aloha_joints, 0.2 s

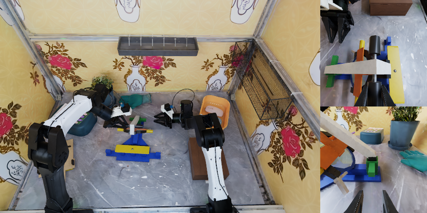R joints 9 142 85 27 -76 -29, 484 -64 61, 7 99 -14, 100 -7 1, 28. L joints -15 115 100 -67 44 75, 366 89 174, -9 -68 -72, -100 7 5, 19. Camera -133 -62 902, 64 -2 -76, -2 -100 1
[-0.265, 2.009, 1.747, -1.177, 0.761, 1.308, 0.21, 0.155, 2.484, 1.490, 0.473, -1.318, -0.504, 0.30]

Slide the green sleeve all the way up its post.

[-0.260, 1.984, 1.825, -1.030, 0.728, 1.325, 0.14, 0.155, 2.484, 1.490, 0.473, -1.318, -0.504, 0.30]
